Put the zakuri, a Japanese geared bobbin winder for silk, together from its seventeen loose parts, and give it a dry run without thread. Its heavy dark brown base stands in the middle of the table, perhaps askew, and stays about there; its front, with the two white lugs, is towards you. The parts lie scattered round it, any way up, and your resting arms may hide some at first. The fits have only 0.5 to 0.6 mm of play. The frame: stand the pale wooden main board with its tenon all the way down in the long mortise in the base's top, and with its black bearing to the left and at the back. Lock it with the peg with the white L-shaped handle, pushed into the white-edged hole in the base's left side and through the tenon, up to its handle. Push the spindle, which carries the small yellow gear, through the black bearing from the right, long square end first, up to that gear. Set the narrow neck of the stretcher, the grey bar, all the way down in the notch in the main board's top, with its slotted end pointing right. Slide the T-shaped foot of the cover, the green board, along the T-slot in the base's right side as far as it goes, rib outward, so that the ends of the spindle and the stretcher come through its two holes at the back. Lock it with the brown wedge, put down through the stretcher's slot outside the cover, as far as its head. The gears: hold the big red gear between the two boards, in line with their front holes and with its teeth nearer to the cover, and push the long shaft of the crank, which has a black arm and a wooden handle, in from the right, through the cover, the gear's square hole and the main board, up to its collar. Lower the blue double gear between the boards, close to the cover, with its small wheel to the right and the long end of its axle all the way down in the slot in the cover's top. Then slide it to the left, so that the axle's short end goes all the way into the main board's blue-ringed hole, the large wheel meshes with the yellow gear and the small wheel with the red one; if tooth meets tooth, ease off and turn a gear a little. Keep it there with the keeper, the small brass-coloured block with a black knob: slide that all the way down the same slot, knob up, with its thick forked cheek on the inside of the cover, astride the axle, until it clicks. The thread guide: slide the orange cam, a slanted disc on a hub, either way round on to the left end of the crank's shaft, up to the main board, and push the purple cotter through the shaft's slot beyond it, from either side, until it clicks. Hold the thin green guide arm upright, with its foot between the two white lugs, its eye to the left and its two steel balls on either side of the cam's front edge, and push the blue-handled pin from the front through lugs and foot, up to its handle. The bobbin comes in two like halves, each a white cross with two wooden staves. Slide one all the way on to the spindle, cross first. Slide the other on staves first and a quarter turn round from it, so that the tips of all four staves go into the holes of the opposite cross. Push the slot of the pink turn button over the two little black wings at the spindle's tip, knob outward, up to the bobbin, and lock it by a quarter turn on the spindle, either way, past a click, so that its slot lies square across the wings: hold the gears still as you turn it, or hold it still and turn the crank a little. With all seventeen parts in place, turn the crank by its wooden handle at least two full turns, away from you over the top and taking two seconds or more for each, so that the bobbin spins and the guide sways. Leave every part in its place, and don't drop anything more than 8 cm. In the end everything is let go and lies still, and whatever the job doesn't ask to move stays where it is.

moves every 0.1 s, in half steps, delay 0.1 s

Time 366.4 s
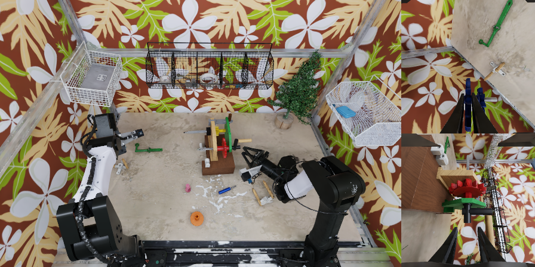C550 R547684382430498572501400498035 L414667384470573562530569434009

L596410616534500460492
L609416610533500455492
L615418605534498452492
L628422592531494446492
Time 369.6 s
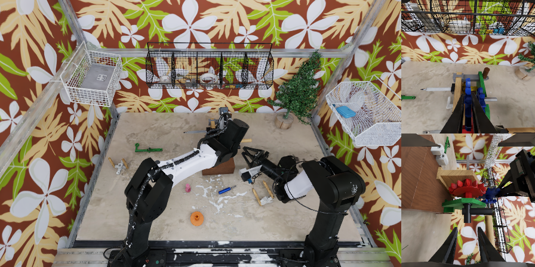C550 R547684382430498572501400498035 L521661398498538592600500502009

hold
hold
hold
hold
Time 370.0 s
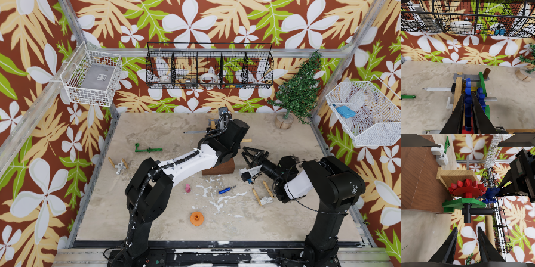C550 R547684382430498572501400498035 L521661398497538593600499504009

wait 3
L503500497503500500492
L506504495
L506508495
L506514495
L503520495
L502524496
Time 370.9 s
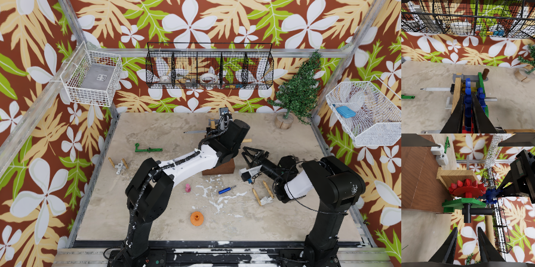C550 R547684382430498572501400498035 L522661398497537593600498504009

L502524496
L502522496
L502520496
L503520495
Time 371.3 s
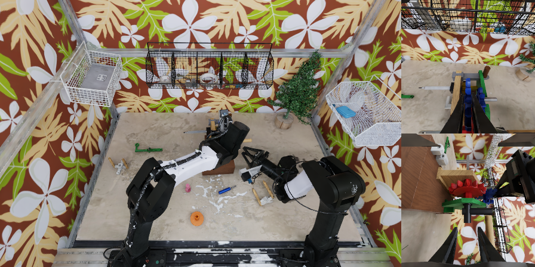C550 R547684382430498572501400498035 L522663398497537593600499504009

L505520496
L506520495
L505524496
L502528496
